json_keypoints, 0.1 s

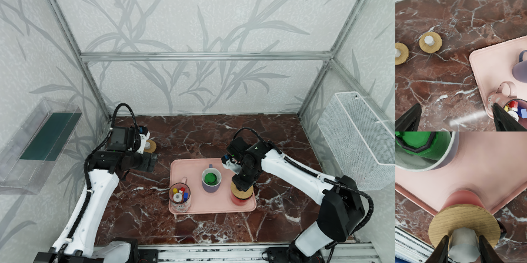R 240 -126 121, 3 3 -100, 68 -73 0, 34. L 301 255 231, 55 -15 -82, -26 -97 0, 88. Camera -116 57 889, 64 -1 -77, -1 -100 0
{"right": {"points": [236.2, -129.6, 240.4, 222.0, -106.6, 120.4, 258.8, -146.1, 120.7]}, "left": {"points": [234.1, 272.9, 329.8, 286.8, 203.0, 231.6, 314.3, 307.2, 231.3]}}

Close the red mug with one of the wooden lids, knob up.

{"right": {"points": [234.4, -129.7, 231.2, 229.5, -121.0, 111.2, 243.1, -135.7, 111.3]}, "left": {"points": [234.3, 272.9, 329.9, 286.9, 202.7, 231.7, 314.7, 307.4, 231.5]}}
